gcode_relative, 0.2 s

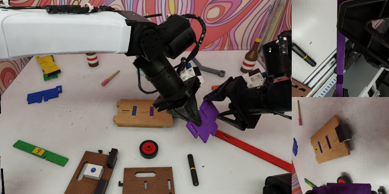R 213 -198 145, 52 51 -69, -37 -59 -72, 57. L 159 -137 157, -36 -59 -72, -35 -64 69, 5. Camera -127 -34 495, 74 2 -68, 0 -100 -3

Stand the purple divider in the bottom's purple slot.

T1 G91 G1 X0.1 Y-0.3 Z0.6 A0.0 B-0.2 C0.3 S16.7
T2 G91 G1 X0.1 Y-1.3 Z-0.6 A-0.1 B0.1 C-0.1 S0.0
